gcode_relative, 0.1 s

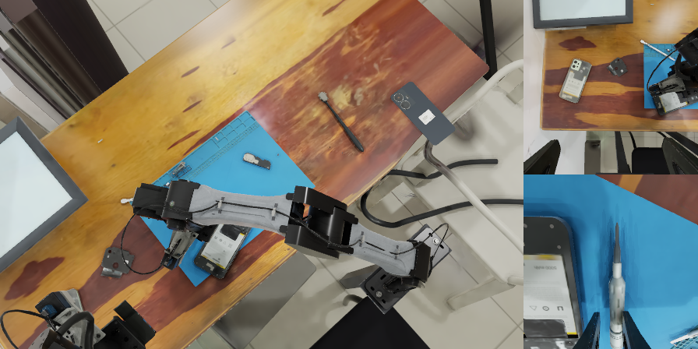R 372 60 25, 0 0 -100, 93 37 0, 22. L 276 277 326, 48 2 -87, 2 -100 -1, 92. Camera 152 61 1090, 20 -17 -97, -65 -76 0

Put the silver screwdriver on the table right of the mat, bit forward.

T1 G91 G1 X-0.4 Y-0.3 Z-1.5 A-0.2 B0.3 C0.0 S21.2
